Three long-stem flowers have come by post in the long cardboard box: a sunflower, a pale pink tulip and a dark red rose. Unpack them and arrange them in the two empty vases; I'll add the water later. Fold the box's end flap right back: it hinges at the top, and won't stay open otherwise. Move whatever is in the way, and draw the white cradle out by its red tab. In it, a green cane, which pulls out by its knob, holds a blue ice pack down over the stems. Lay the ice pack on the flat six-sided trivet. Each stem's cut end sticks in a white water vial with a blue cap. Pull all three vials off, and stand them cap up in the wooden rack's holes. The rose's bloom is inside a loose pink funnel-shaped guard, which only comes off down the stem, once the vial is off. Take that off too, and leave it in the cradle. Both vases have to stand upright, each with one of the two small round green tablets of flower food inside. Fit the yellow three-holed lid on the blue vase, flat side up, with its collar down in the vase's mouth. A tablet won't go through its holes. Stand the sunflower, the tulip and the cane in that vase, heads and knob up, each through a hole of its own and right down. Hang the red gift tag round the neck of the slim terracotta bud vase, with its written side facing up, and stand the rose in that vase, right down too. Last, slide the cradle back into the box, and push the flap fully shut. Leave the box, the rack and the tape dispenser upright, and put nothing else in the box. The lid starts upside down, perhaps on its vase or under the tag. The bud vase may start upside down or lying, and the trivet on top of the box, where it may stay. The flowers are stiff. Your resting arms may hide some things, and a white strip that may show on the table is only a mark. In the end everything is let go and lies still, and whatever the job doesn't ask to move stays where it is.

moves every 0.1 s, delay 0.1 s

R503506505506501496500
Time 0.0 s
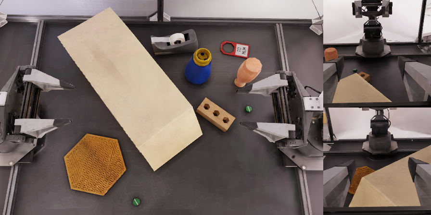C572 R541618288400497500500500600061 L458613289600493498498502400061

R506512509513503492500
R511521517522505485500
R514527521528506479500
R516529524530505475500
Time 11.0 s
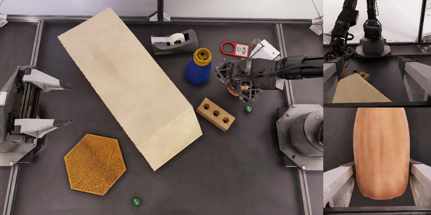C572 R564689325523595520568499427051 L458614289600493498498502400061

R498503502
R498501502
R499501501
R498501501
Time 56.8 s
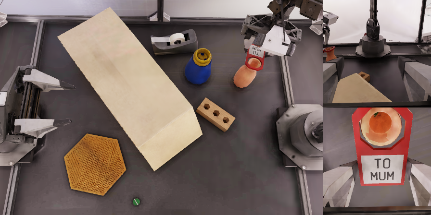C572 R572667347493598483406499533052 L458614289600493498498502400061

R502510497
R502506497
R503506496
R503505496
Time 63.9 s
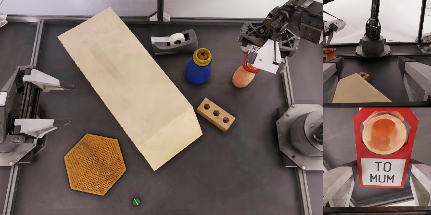C572 R572666346504599510406500533052 L458614289600493498498502400061

R504502499506499496490
R504502501503500498490
R504502501
R504502500
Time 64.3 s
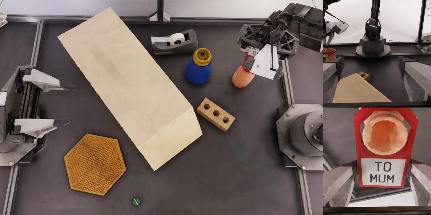C572 R572665347506599515405501532052 L458614289600493498498502400061

R504503499
R504503499
R504503499
R504503499
R504503499
R504503499
R502502500
R502501500
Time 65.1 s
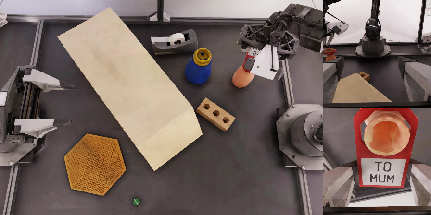C572 R572666346506599516405501533052 L458614289600493498498502400061

R502501499
R502501499
R502501499
R502502500
hold
R502501500
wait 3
R503509500499501498490
R505517500498501497490
R504519501
R503517501
R500508501500500501490
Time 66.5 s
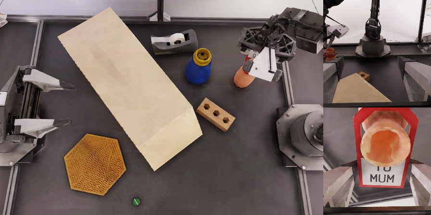C572 R574670347508599515406503533052 L458614289600493498498502400061

R498502500501500501490
R498502499
R498502498
R499502498
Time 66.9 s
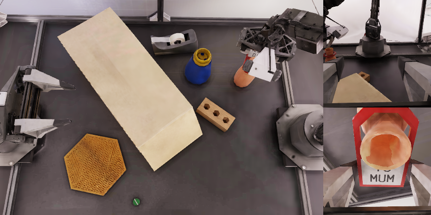C572 R574670347507598516406501534052 L458614289600493498498502400061

R499502498
R499502498
R498502498
R498502498
R498501499
R499502498
R498501499
R498502498
R499502498
R498502498
R498502498499499500514
R499502499499499500510
R498501499499499500507
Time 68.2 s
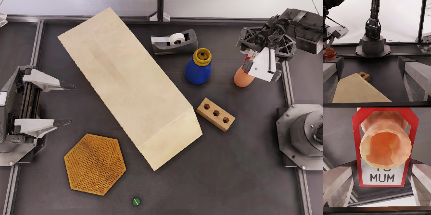C572 R574670347507598516406501534059 L458614289600493498498502400061

R499502498
R498502499
R498502499
R498502499
R498501499
R498502499
R499502499
R499502499
R498502499
R498502499
R499502499
R498501499
R498502499
R498501499
R499502499
R499502499
R498502499
R497492498
R497484496
R495473495
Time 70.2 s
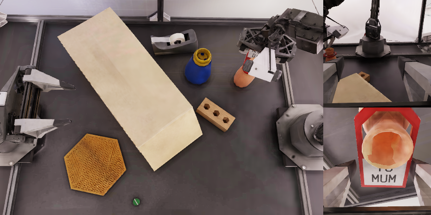C572 R574670347508599515406502535060 L458614289600493498498502400061

R493465496
R493469497
R493474498
R494484499
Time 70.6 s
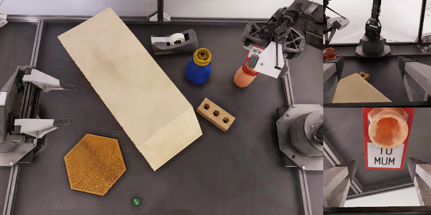C572 R574660345508599514406503535060 L458614289600493498498502400061

R493491500
R494495501
R494496501
R494496501
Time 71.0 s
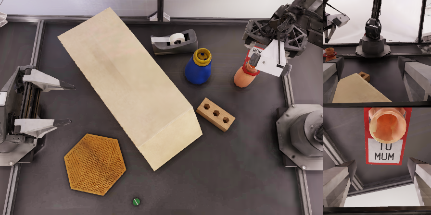C572 R574658344508599514406503535060 L458614289600493498498502400061

R494496501
R494496501
R494496502
R495497501
R495497501
R494496501
R494496502
R494496502
R494497501
R495497501
R490496489500500502476 L510506508500497506500
R486496477498503503476 L520512516499495511500
R479496457495506505487 L536520529498491520500
R477497442492508506500 L547526539498488525500
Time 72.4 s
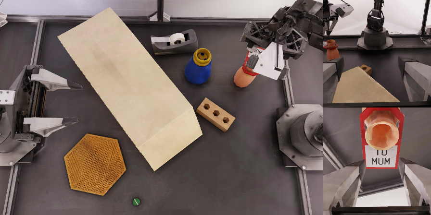C572 R571657340506599513408500538038 L462617291600503501501501400061

R474498432491509507500 L554530545497488528500
R473498428490509507500 L556529546496488527500
R470500428490509507500 L556529547495489525500
R468502429490509507500 L556526547495490523500
